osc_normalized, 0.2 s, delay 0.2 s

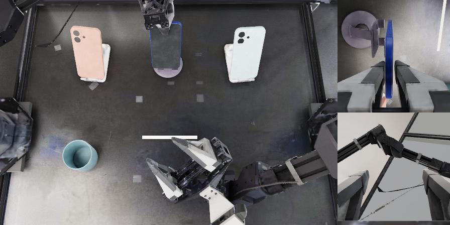R -79 7 258, 35 69 63, 53 -70 48, 59. L 211 9 204, -30 -17 -94, -95 -1 30, 9. Camera -160 -7 805, 28 1 -96, 0 -100 -1

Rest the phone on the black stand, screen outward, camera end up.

[0.000, 0.000, 0.000, 0.000, 0.000, 0.000, -1.00, 0.023, 0.005, -0.013, 0.000, 0.000, 0.000, 1.00]
